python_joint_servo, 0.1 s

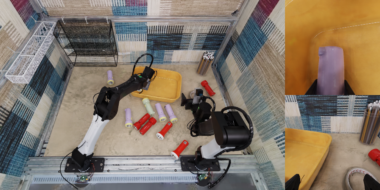R joints 0 89 12 70 -5 1, 370 -295 118, 99 8 -14, 7 -100 -3, 93. L joints -37 144 122 -35 -28 -9, 529 7 35, 65 9 -76, -23 -93 -30, 36. Camera -158 -4 892, 56 0 -83, -1 -100 -1
right.servo_j([-0.005, 1.548, 0.205, 1.222, -0.094, 0.017])
right.gripper.move(0.093)
left.servo_j([-0.642, 2.513, 2.123, -0.613, -0.482, -0.165])
left.gripper.move(0.036)

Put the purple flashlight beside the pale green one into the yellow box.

left.servo_j([-0.637, 2.532, 2.108, -0.566, -0.497, -0.158])
left.gripper.move(0.051)
